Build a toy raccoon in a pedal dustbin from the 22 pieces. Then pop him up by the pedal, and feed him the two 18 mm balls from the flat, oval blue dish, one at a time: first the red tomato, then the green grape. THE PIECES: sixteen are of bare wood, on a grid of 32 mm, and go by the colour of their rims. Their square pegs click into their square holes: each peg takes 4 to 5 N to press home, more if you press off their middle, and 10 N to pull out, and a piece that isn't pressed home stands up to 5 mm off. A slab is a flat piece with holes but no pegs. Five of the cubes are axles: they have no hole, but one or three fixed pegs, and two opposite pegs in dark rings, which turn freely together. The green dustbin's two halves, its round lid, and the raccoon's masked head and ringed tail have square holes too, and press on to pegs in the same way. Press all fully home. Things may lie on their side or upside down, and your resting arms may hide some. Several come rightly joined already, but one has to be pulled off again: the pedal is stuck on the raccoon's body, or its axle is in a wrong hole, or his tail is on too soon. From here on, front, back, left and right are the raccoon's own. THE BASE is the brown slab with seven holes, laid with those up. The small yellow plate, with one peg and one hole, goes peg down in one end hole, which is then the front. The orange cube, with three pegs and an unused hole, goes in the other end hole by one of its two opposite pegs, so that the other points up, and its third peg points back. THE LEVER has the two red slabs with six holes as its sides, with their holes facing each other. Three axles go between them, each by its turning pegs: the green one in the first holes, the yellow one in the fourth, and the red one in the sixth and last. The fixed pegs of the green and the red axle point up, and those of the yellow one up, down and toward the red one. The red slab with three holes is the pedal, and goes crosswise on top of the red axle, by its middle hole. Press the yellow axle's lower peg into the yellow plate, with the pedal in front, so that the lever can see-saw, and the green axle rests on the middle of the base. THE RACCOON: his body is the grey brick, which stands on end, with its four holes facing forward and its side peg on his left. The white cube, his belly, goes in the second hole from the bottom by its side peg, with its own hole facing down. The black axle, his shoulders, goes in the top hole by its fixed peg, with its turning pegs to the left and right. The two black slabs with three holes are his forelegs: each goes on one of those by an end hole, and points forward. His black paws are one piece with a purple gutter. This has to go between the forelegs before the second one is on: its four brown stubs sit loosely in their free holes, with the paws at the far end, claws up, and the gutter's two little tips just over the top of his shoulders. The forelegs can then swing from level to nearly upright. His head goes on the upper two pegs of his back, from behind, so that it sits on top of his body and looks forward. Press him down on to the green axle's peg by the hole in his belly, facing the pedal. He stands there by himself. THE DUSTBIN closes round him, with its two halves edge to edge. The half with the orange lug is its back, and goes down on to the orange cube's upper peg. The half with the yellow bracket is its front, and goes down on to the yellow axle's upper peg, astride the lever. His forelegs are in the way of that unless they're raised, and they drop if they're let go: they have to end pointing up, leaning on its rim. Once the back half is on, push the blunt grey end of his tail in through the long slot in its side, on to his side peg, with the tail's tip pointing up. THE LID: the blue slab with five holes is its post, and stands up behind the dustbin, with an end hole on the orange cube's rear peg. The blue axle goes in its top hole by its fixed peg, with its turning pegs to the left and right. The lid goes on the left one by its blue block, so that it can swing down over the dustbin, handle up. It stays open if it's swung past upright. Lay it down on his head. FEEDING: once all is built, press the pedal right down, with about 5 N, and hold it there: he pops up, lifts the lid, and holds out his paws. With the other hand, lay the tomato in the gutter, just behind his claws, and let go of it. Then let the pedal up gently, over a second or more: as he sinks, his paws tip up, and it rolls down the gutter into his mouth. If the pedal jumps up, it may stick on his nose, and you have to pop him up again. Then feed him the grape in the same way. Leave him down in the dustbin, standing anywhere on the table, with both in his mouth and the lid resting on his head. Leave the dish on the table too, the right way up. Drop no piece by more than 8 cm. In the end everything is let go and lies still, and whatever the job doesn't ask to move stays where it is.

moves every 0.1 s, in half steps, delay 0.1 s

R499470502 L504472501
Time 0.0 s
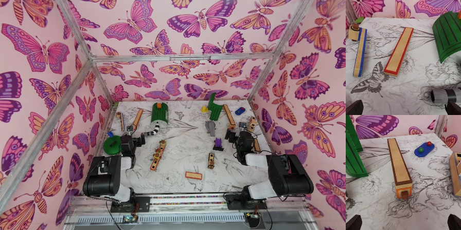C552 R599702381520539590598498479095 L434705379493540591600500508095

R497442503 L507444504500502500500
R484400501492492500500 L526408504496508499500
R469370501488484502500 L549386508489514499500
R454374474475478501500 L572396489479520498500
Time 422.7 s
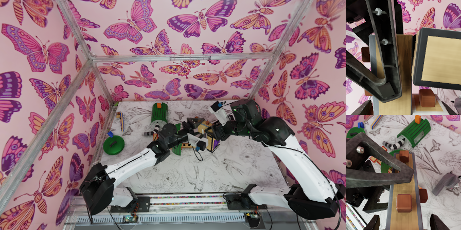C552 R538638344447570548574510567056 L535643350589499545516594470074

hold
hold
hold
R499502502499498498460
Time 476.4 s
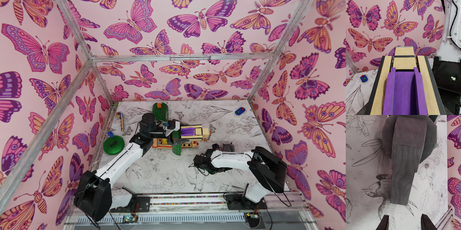C552 R577710330568563538569428495036 L516646342600506498497522402066

R508494519513496496500
R505490517513496494500
R507488515511498495500
R508488514511498495500
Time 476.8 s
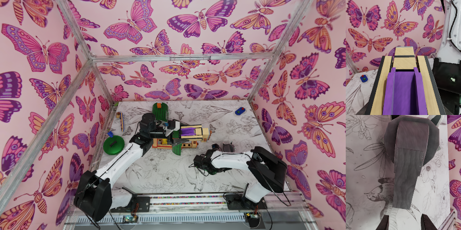C552 R577711331567562540570429494036 L516646342600506498497522402066

R508488512511498495500
R508488512511498495500
R508488512511498495500
R508488512511498495500
R506488513511498495500
R507490510509498495500
R506494506507500496500
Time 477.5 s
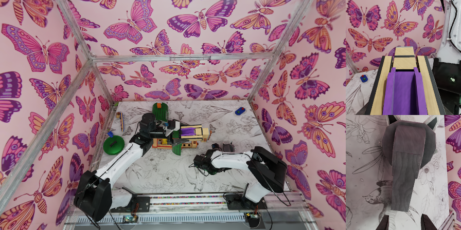C552 R577710332567561542569428493036 L516646342600506498497522402066

R506494505
R504496505
R503496503
R503496503
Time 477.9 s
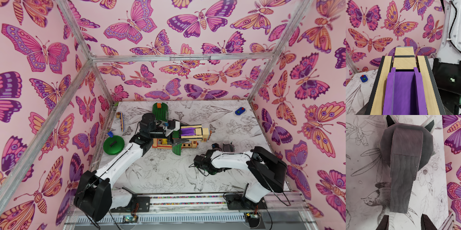C552 R577710333568560543568427493036 L516646342600506498497522402066

R503496503
R503496503
R503496503
R503496503
R502496501
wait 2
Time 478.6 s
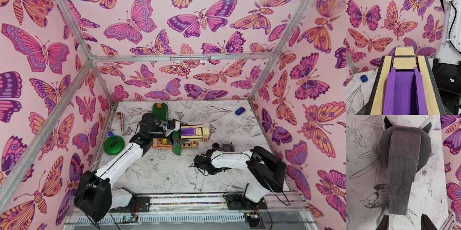C552 R578709333568559544568427491036 L516646342600506498497522402066

hold
L487500512
L478500523
L476502524
L482500522
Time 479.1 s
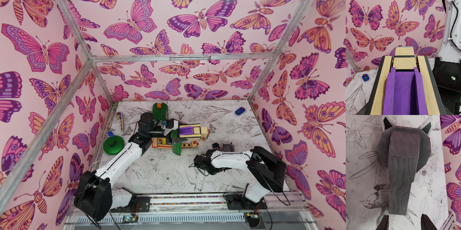C552 R578709333568558544568427491036 L514646344600506499498521402066

L486502517
L486500515
L488502514
L490502514
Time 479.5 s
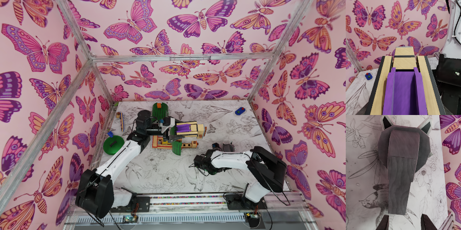C552 R578709333569558544568427491036 L510646347600505500498522402066

L490502514
L488502514
L489504512
L494504508
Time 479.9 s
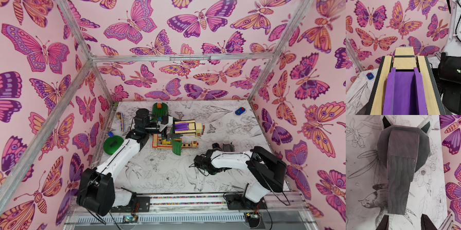C552 R578709333569558544568427491036 L508646349600505499498522403066

L499506504
L501504504
L501504504
L501504504
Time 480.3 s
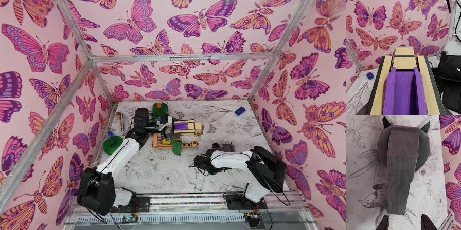C552 R578709333569558544568427491036 L508646350600505499498523403066

L501504504
L501504504
L501504502
hold
hold
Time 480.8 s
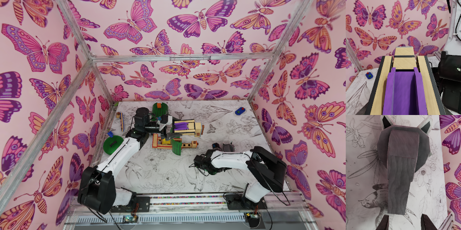C552 R578709333569558544568427491036 L508646350600506498497522402066

hold
hold
R500508508499510502510
R503518516499522504510
R505526524499530504506
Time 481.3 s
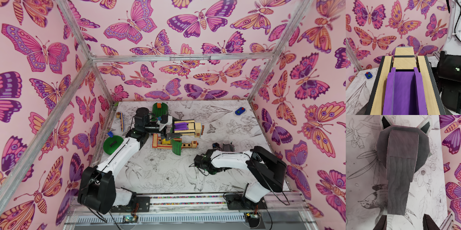C552 R578709334570558542567427490043 L508646350600506498497521402066

R506530521499530504500
R503526510500522506500
R506522505500514506500
R505522503498508507500
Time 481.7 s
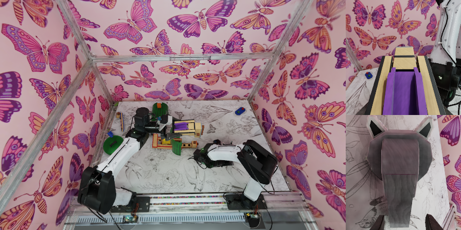C552 R580712337575557533565426481045 L508646350600506498497521402066

R507524504498506507500
R507526502498504507500
R508526500
R511526501
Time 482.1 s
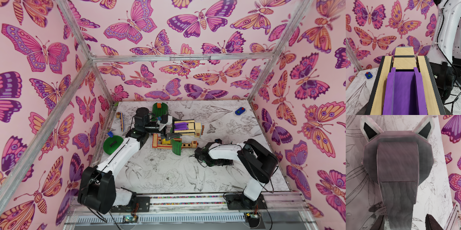C552 R582713338575558532565428478045 L508646350600506498497521402066

R509524501
R504518501
R500514500
R498512501
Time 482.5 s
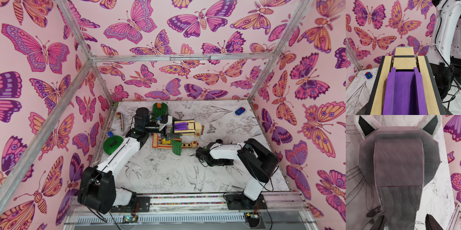C552 R583715339575559531566428478046 L508646350600506498497521402066

R499510498
R499510498
R499510498
R501510498
R499510498
R499510498
R501510498
R501510498
R501510498
R501510498
R501510498
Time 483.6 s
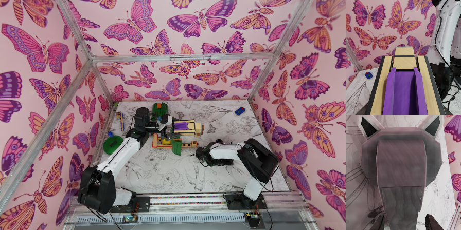C552 R583715339574559531566428478046 L508646350600506498497521402066

R499508498
R498506499
R498504499
R499504498
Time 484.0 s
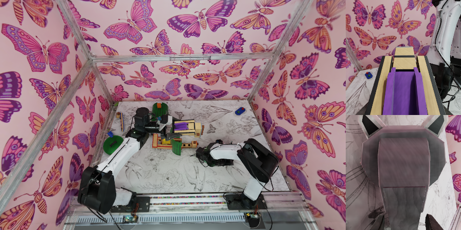C552 R583716339574559531566428479046 L508646350600506498497521402066

hold
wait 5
R499502498498500501460
R499502498498500501460
R499502498498500501473
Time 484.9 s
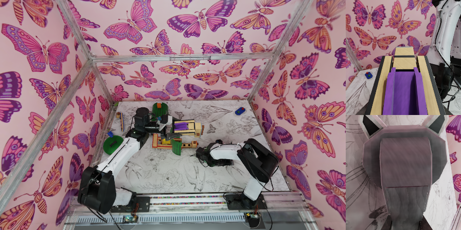C552 R583716339574560531567428479028 L508646350600506498497521402066

R499502498498500501473
R499502498498500501473
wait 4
R498478499
R493454498498498501490
R491416490497492503490
R488382487499488504490
R492358473496478507490
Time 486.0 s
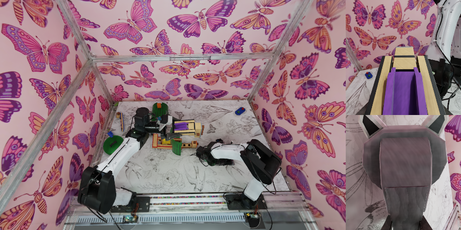C552 R583711338573562530568429481028 L508646350600506498497521402066

R495352457492470507490
R511370440480468508490
R521388433469468509490
R523426439460474512490
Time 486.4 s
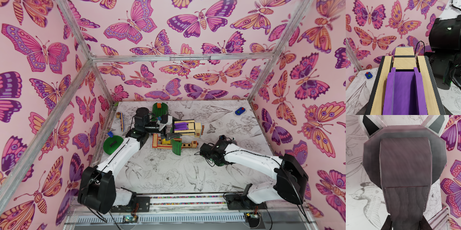C552 R581692333562569538577436492028 L508646350600506498497521402066

R518454449454480514490
R505476461453482518490
R497484470455484524490
R487484477459482531490
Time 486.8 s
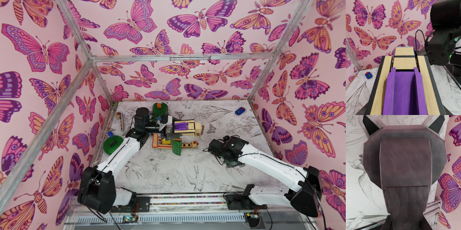C552 R583686326553580529581442510028 L508646350600506498497521402066

R480482481464480538490
R473478485471476542490
R467476487474472546490
R462470493481468548490
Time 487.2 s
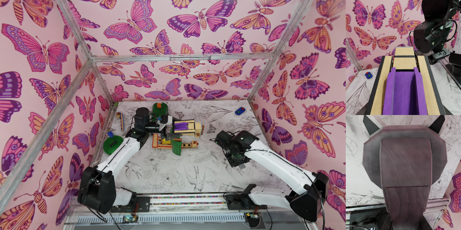C552 R582686323538591513588460525028 L508646350600506498497521402066

R460466498485468548490
R457460503492466550490
R456456505499464552490
R455450510506462553490
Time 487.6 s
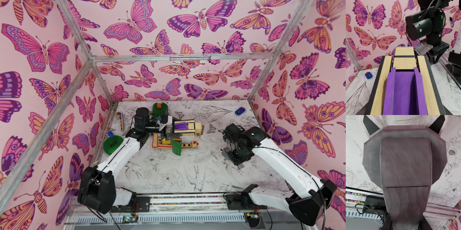C552 R578683322517598505591483539028 L508646350600506498497521402066

R454444514512460553490
R453438518518460551490
R454436520521460550490
R458430519527460548490
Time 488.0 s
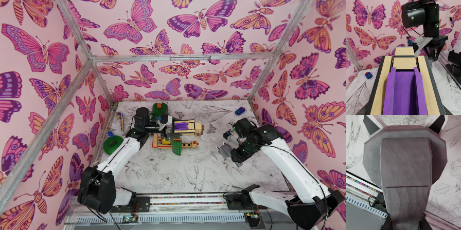C552 R574677323491599505585505553028 L508646350600506498497521402066

R458426519533460546490
R460422520539460545490
R460418520543460543490
R463414524546460542490
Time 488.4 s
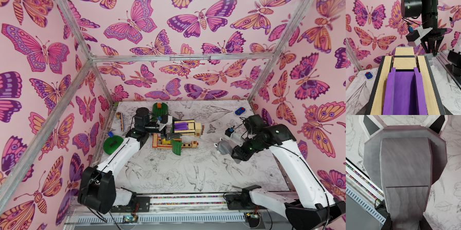C552 R570670325471595511573515566028 L508646350600506498497521402066

R463412524550460539490
R465408523553462536490
R467406521556462533490
R470404519558464532490
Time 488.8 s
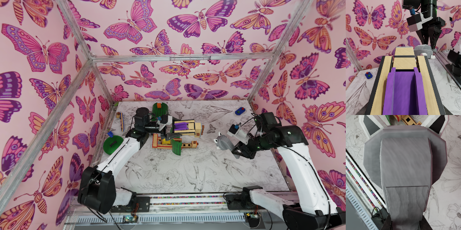C552 R568661328454587520560513579028 L508646350600506498497521402066

R472402517561464529490
R471402515563464527490
R471400513564464526490
R469402516563464527490
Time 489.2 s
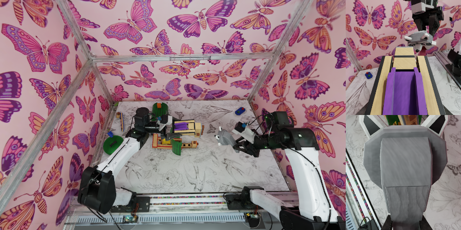C552 R567652330442575531548502588028 L508646350600506498497521402066

R468404518563464527490
R460414527559460528490
R454422533554458532490
R446438542545456537490
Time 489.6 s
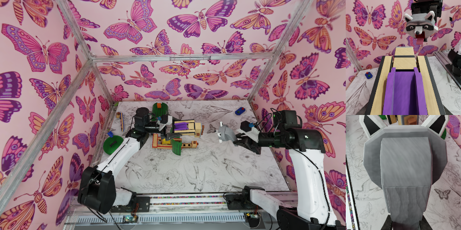C552 R564643333430561536536486592028 L508646350600506498497521402066

R443448547537456539490
R443462545529458539490
R441472539523460541490
R442474528520462540490
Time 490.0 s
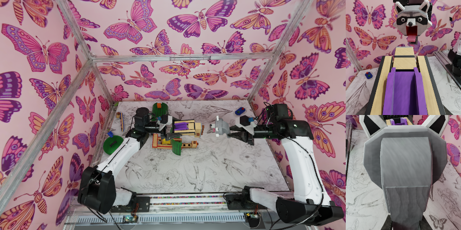C552 R558641341416546528522482596028 L508646350600506498497521402066

R444476523518466538490
R450476520517470535490
R452476515516474531490
R462472507514480525490
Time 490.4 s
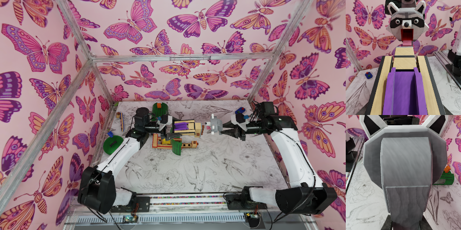C552 R552643345408535518512482598028 L508646350600506498497521402066

R465472502513484521490
R468472499510486518490
R468476497507488517490
R470476499505490515490
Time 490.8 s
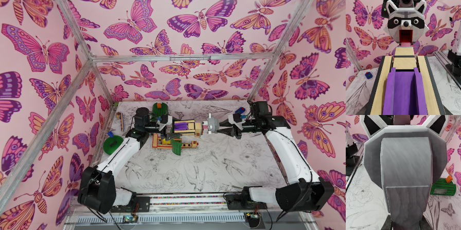C552 R547643347405528512507479598028 L508646350600506498497521402066

R476476497504492513490
R475474495505492511490
R472472492507492510490
R469472488507492510490
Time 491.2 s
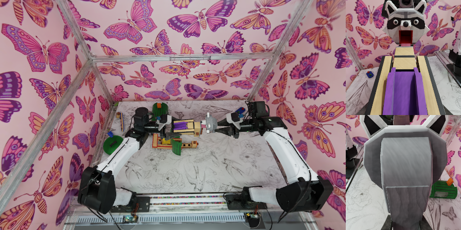C552 R545644348404526512507480598028 L507646351600506499498521402066

R473474485507492508490 L505500496
R476472484507492508490 L506500494
R478474484506490506490 L508500493
R480478483506490506490 L508498493
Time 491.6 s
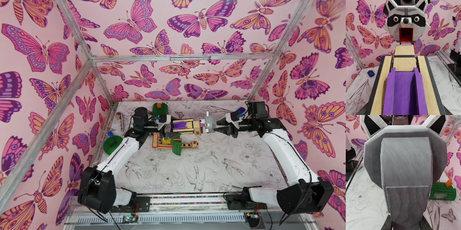C552 R544643349404524512508480598028 L506647351600506500499521402066

R480480483506490506490 L508498491
R480480483506490506490 L510498491
R480480483506490506490 L510498491
R480480483506490506490 L508498491
R480480483506490506490 L508498491
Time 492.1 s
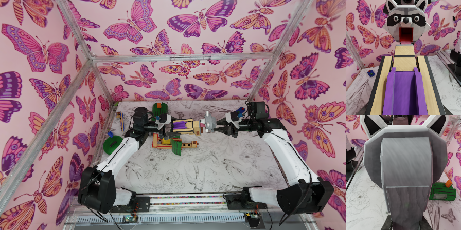C552 R544643349404524513508480598028 L506647351600506500499521402066

R480480483506490506490 L510498491
R480480483506490506490 L510498491
R480480483506490505490 L510498491
R480480483506490505490 L510498491
R480478483506490505490 L510498491
R480480483506490505490 L510498491
R482480482506490505490 L510498491
R482480482506490505490 L510498491
R480478483506490505490 L510498491
R480478483506490505490 L510498491
R482480482506490505490 L510498491
R480480483506490505490 L510498491
R480480483506490505490 L510498491
R480478483506490505490 L510498491
R482480482506490505490 L510498491
R482478482506490505490 L510498491
R480480483506490505490 L510498491
R482480482506490505490 L510498491
R482480482506490505490 L510498491
R480480483506490505490 L510498491
R480480483506490505490 L510498491
R482478482506490505490 L510498491
R482480482506490505490 L510498491
R480478483506490505490 L510498491
R480480483506490505490 L510498491
R482480482506490505490 L510498491
R482478482506490505490 L510498491
R480478483506490505490 L510498491
R480480483506490505490 L510498491
R494482487504494505490 L510498491
R505486490503494503490 L510498491
R508486491503496503490 L510498491
R513486494 L508498493
R511480495506496505490 L505498494
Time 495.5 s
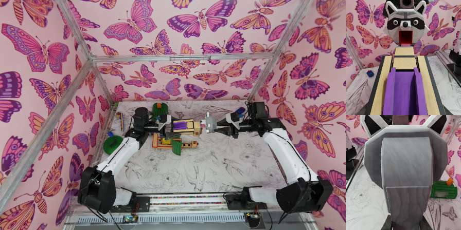C552 R545645349404525512507481598028 L507647351600506499498520402066

R514478498505498503490 L503498497
R512480498505498503490
R512482498 L497496503
R512484498505500503490 L495496504
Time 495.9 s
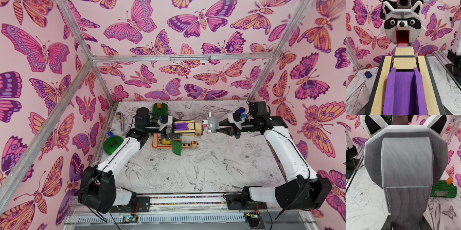C552 R547645349404525512507481598028 L508647350600506498497520402066

R513484500 L495496504
R510484499 L494496502
R504484501 L494494502
R500482500 L495494504
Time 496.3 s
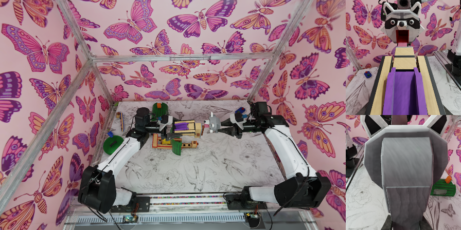C552 R549645349404525512508481598028 L508647350600506498497520402066

R499478498 L495496504
R498478499 L494496502
R498478499 L494496502
R498476501 L494496502
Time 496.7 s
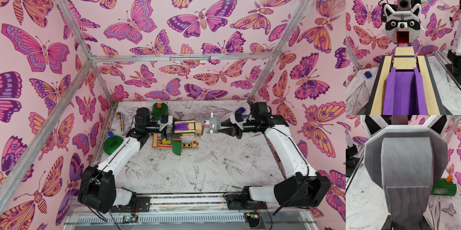C552 R549646349404525512507481598028 L508647350600506498497520402066

R498476501 L494496502
R498476501 L494496502
R498476501 L496496501
R498476501 L498496501
R498480499 L498496501
R498488499 L498498501
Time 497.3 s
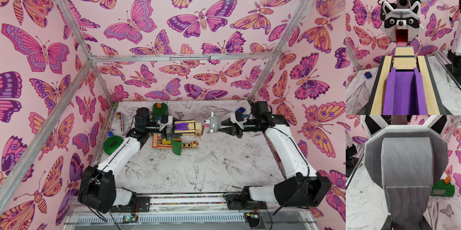C552 R549644349404525513507479597028 L508647350600506498496521402066

R499492496
R499494496 L498498501
R499492496
R499492496
R499492496
R499492498
R499492498
R499494498
R499494498
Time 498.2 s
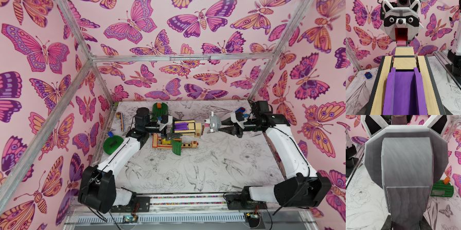C552 R549643349404525513507479597028 L508647350600506498496521402066

R499496498
R498496499
R498496499
R499496498
R499496498
R498494499
R499496498
R499496498
R499496498
R498494499
R498494499
R499496498
R499496498
R498496499
R498494499
R498496499
R499496498
R499496498
R498496499
R498494499
R493484490497496505490
R487472483496492507490
R476472482497492509490
R469480487497492509490
R459492489498494507490
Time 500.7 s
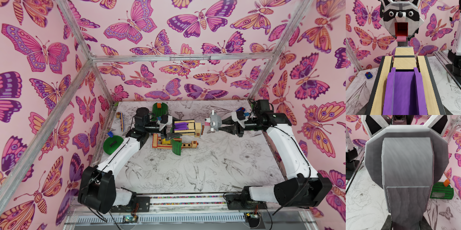C552 R548641348403523511507480598028 L508646350600506498497521402066

R459496489
R467494493
R473494500
R478498505
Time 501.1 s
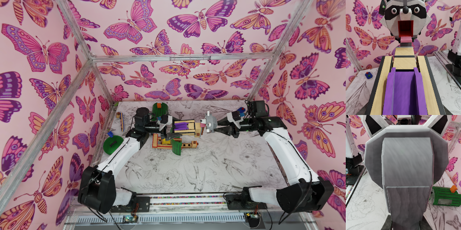C552 R543640347402521508504482598028 L508646350600506498497521402066

R478504505
R480504504
R480504502
R479502500
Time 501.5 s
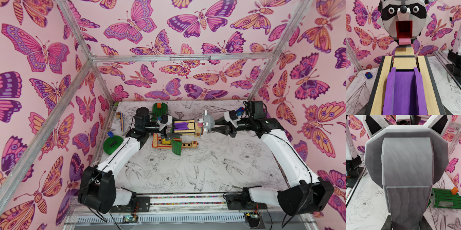C552 R540640347402520507504483598028 L508646350600506498497521402066

R483502499503504497490
R490500501505504496490
R494502502506504498490
R496502501506502498490
